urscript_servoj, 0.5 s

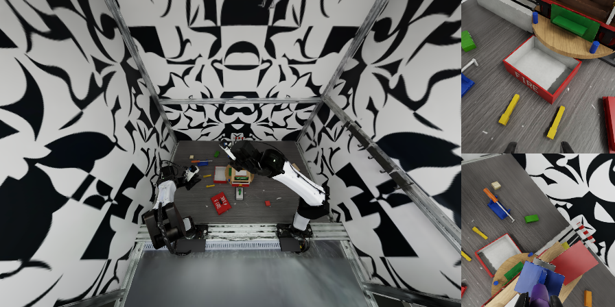R joints 64 105 131 -69 28 -8, 273 60 403, 71 38 -59, 67 -62 41, 14. L joints 24 73 44 -39 53 66, 282 279 150, 50 -66 -56, -80 -60 -2, 30. Camera -116 79 904, 62 -1 -78, -1 -100 1
servoj([1.1199, 1.8264, 2.2923, -1.1992, 0.4909, -0.1328]) # right
rq_move(215) # right
servoj([0.4193, 1.2813, 0.7641, -0.6727, 0.9280, 1.1554]) # left
rq_move(172) # left

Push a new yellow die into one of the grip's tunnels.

servoj([1.2258, 1.5144, 1.5542, -0.3670, 0.4643, -0.9204]) # right
rq_move(255) # right
servoj([0.3966, 1.9167, 1.1921, -0.9426, 0.9295, 1.7286]) # left
rq_move(171) # left
